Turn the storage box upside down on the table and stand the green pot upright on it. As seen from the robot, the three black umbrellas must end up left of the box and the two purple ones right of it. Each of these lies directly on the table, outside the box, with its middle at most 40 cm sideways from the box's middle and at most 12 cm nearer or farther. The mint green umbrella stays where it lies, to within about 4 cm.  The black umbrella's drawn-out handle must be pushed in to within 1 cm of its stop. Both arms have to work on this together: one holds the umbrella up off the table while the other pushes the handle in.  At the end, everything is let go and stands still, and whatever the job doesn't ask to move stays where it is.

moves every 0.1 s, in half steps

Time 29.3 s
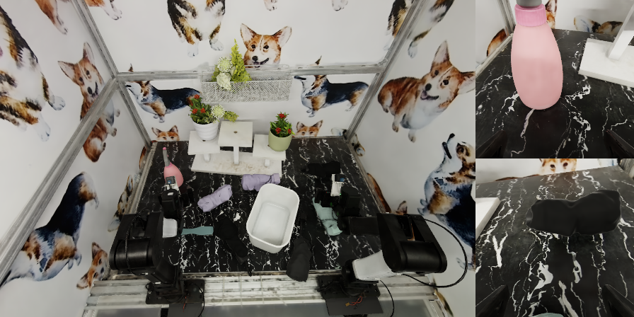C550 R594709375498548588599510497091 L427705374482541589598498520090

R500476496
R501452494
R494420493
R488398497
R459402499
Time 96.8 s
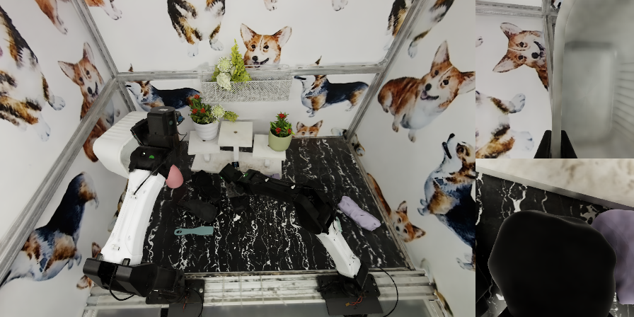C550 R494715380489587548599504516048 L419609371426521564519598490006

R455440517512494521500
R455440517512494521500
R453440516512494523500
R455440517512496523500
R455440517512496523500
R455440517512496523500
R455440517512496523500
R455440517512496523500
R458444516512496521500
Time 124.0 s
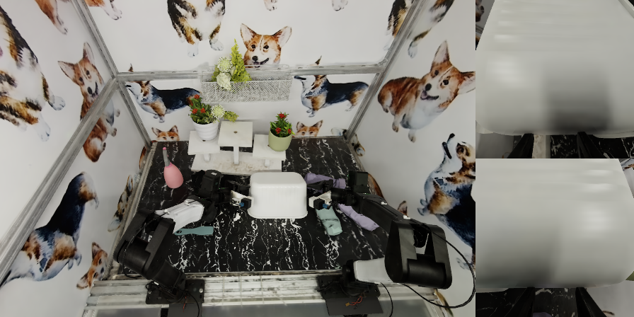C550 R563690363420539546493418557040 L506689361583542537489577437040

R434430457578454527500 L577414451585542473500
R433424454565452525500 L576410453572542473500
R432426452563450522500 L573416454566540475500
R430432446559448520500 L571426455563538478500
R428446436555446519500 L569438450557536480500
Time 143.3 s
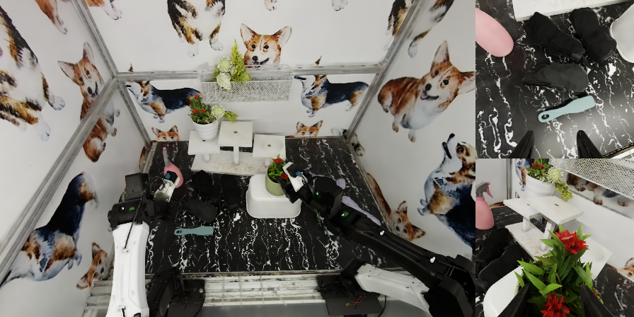C550 R535658362447520582578473557051 L440669336520583553594499467039

R499504502498498499540
R497506501498498499535
R496510498497498497505
R498514499495498496500
R500518500494498495500
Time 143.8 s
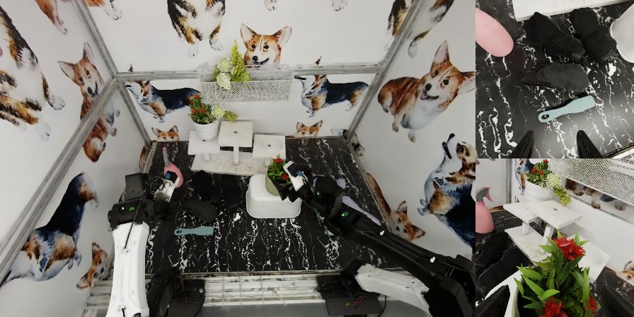C550 R535656362447517583578473556089 L440669336520583553594499467039

R500518500494498495500
R498518499494498495500
R507508485494498495500
R515496472494498495500
R529486456494498495500
R536480446492498494500
R540480437490498493500
R540480430487498490500
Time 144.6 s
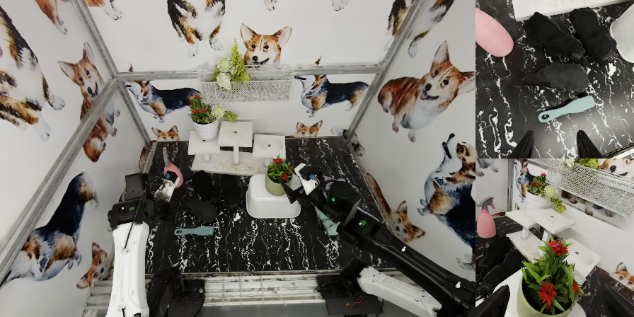C550 R541648354446513583579473555089 L440669336520583553594499467039

R547472420485498489500
R552464414485500489500
R550478424483500488500
R544496437482500487500
R528522462480502486500
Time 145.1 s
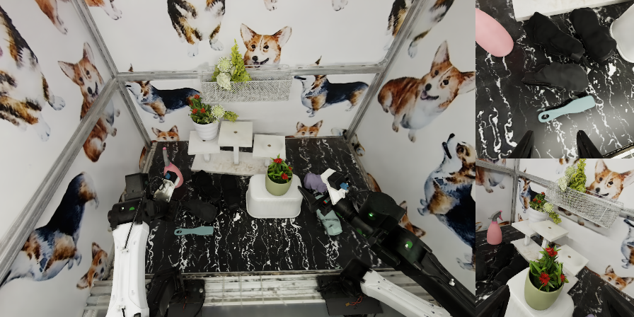C550 R550632339445508583579473554089 L440669336520583553594499467039

R513542482478502486500
R506542492480500486500
R507532494484500491500
R504522495488500492500
R501518494489498495500
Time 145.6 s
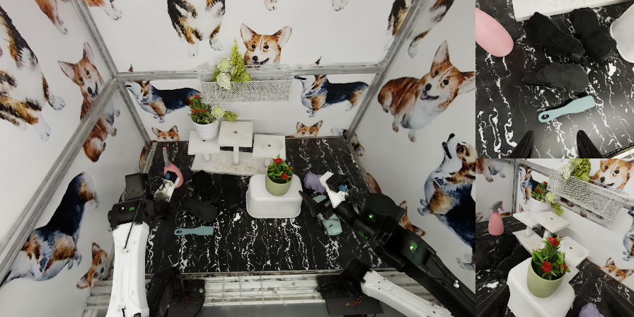C550 R551636337446515583578472556089 L440669336520583553594499467039

R502516495491498496500
R502514495491500496500
R501514494491498496500
R502514495491500496500
R504514495491500496500
R502514496491500496500
R502514495491500496500
R502514495491500496500
R502514495491498496500
R502514495491498496500
R502514495491498496500
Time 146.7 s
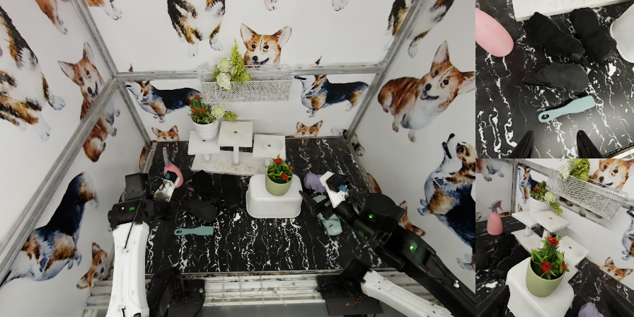C550 R551636338447515583579472555089 L440669336520583553594499467039

R499514493491498496500
R499514493491498496500
R501514494491498496500
R502514495491498496500
R502514495491498496500
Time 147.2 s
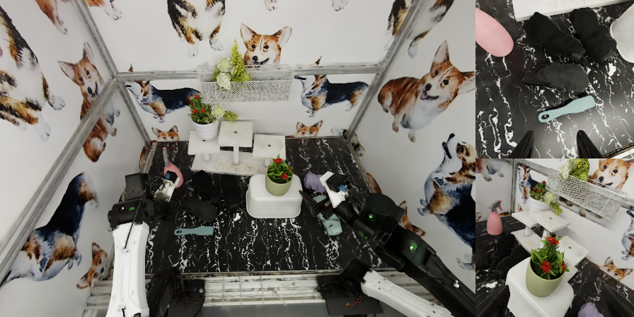C550 R551636338447515583579472555089 L440669336520583553594499467039

R501514494491498496500
R499514493491496496500
R499514493491498496500
R501514494491498496500
R501514494491498496500
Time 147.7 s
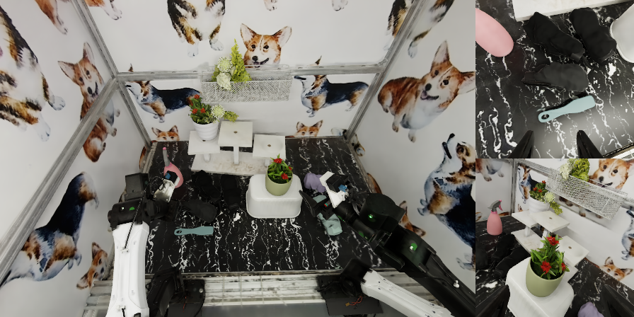C550 R551636338447515584579472555089 L440669336520583553594499467039

R501514494491498496500
R501514494491498496500
R502514495491498496500
R501514494491498496500
R501514494491498496500
R501514494491498496500
R501514494491498496500
R501514494491498496500
done
